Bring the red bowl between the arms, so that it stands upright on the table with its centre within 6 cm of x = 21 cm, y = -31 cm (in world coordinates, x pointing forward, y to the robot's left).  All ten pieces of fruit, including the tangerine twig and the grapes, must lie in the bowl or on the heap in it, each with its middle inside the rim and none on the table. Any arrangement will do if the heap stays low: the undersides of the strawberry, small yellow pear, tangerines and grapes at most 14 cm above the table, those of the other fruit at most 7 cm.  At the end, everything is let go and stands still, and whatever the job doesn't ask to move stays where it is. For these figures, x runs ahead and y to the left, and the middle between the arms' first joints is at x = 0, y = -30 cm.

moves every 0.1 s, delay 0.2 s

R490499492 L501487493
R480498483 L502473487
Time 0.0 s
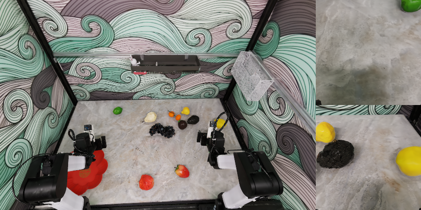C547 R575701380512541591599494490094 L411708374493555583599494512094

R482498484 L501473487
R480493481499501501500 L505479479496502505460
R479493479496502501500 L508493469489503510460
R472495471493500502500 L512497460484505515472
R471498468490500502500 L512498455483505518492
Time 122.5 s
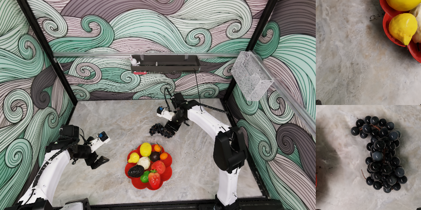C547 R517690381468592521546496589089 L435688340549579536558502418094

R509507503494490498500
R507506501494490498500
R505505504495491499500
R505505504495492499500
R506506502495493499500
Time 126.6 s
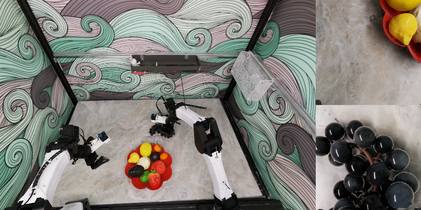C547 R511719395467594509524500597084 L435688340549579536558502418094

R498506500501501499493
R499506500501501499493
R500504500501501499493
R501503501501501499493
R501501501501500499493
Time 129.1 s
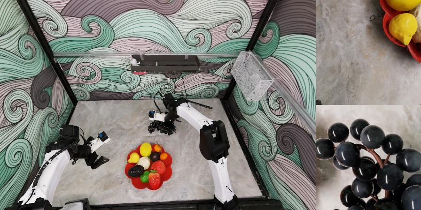C547 R509700385469595509526499597056 L435688340549579536558502418094

hold
hold
hold
hold
hold
hold
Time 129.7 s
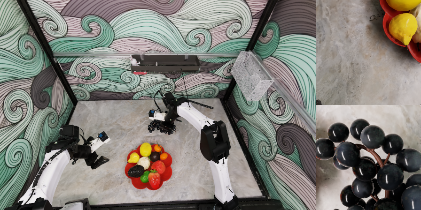C547 R509699385468594510526499597056 L435688340549579536558502418094

R495498489
R491495477
R487491465
R482486460
R481483462
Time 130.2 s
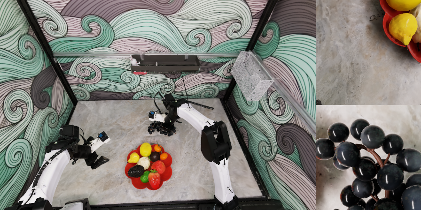C547 R508699381468594508526501597056 L435688340549579536558502418094

R484486464
R487489466502502500500
R489492466502502499500
R488492466502503499500
R488492465502503499500
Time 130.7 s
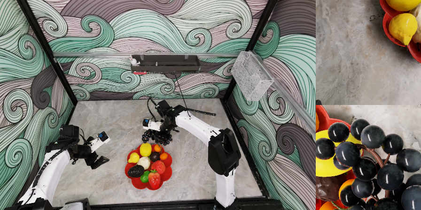C547 R501693363466594507523501597056 L435688340549579536558502418094

R487493465502503499500
R488495465502503499500
R488503467502503498500
R489510468502503498500
R492522480503504498500
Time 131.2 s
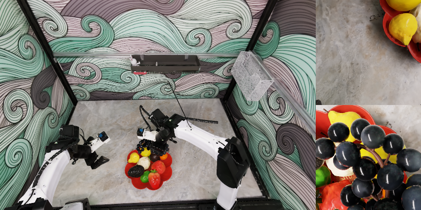C547 R495689346465594506523502597056 L435688340549579536558502418094

R495531491503504499500
R497531503504504500500
R496527508505503500500
R494516509506502501500
R495511508505501500500
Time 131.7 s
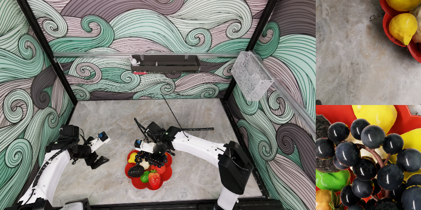C547 R493698337467594504524504597056 L435688340549579536558502418094

R498508506504501499519
R501506505503501498519
R502506504502501497512
R503507503502501497500
R503507503502501497500
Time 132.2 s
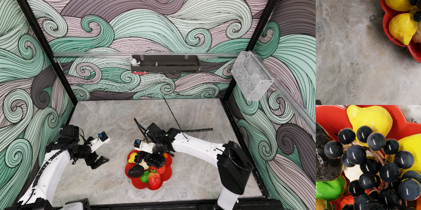C547 R492699338464593507525502597074 L435688340549579536558502418094

R503507503502501497500
R503492503502501497500
R503478503502501497500
R512464502502501498519
R522457501502500498519
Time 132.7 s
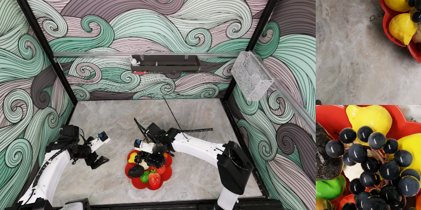C547 R492698338465593507525502597075 L435688340549579536558502418094

R536467499501500497510
R543479499501500497500
R546493498500499496500
R546503495498497496500
R545509493497496496500
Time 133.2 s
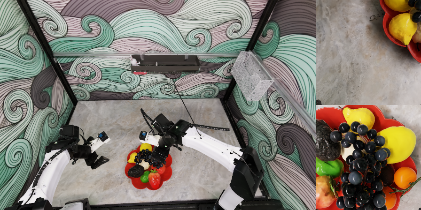C547 R500683340464593512528499596093 L435688340549579536558502418094

R543509494498496497500
R539508493499496498500
R533506494499496499500
R527505494499495499500
R517506494498495499500
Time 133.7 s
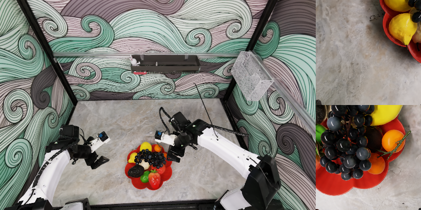C547 R517684340466593512529498596093 L435688340549579536558502418094

R514506493498495499500
R513507493498496499500
R514506493498497499500
R513505494498498499500
R512505494498497499500
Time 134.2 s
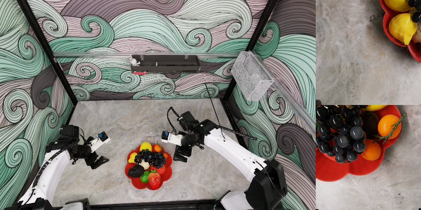C547 R524684341466593511527498596093 L435688340549579536558502418094

R511506494498497499500
R512507494498497499500
R510506494498497499500
R507506493498498499500
R504505493497498499500
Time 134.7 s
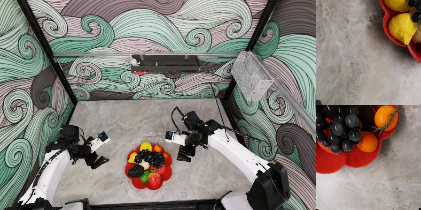C547 R528684341466593512527498596093 L435688340549579536558502418094

R503506493497498499500
R502506494497498499500
R502505495498498499500
R502505495498498499500
R502505495
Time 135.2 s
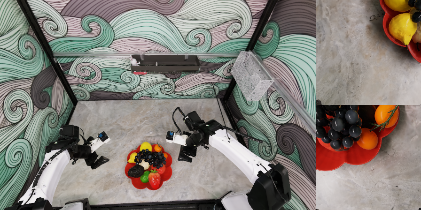C547 R529684341466593511526498596093 L435688340549579536558502418094

R502504496
R501502498
hold
hold
hold
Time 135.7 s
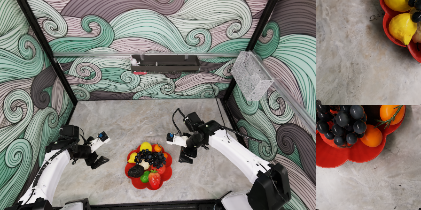C547 R530685339467594509525499597093 L435688340549579536558502418094

hold
hold
hold
hold
hold
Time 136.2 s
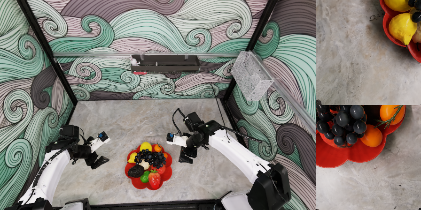C547 R530685339467594509525499597093 L435688340549579536558502418094

hold
hold
hold
hold
hold
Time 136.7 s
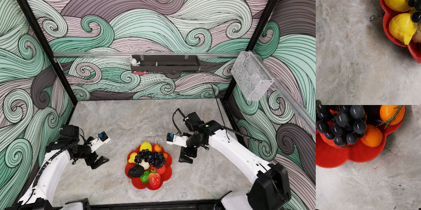C547 R530685339467594509525499597093 L435688340549579536558502418094

done
